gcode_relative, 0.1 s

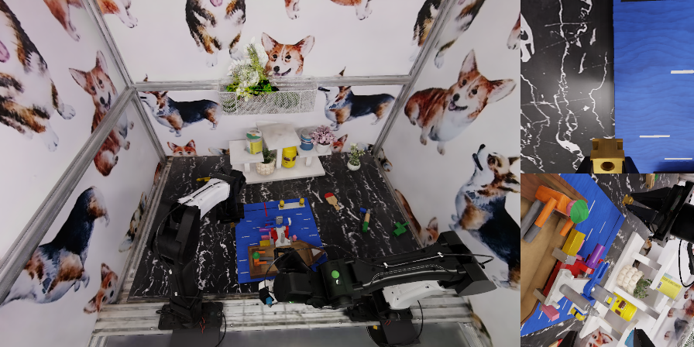R 115 14 196, 73 37 -58, 37 50 79, 33. L 299 182 73, -3 1 -100, 7 -100 -1, 20. Camera -145 74 863, 66 -1 -75, -3 -100 -2

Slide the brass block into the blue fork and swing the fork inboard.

T1 G91 G1 X0.0 Y0.0 Z0.0 A0.0 B0.0 C0.0 S34.4
T2 G91 G1 X-2.0 Y-5.0 Z2.2 A0.1 B0.0 C-4.1 S0.0
